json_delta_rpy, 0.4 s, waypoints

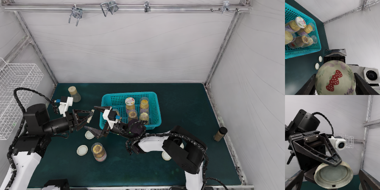R 244 152 318, 21 90 37, 96 -26 10, 91. L 248 163 320, 50 -84 -21, -20 -35 91, 58. Camera -127 -50 895, 65 -2 -76, -1 -100 1

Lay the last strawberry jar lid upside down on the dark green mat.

{"right": {"position": {"x": 1.9, "y": 1.3, "z": 0.4}, "rotation": {"roll": -0.1, "pitch": 0.8, "yaw": -0.1}, "grip": 0.99}, "left": {"position": {"x": -3.5, "y": -1.6, "z": 2.4}, "rotation": {"roll": -0.4, "pitch": -0.4, "yaw": -1.1}, "grip": 0.40}}
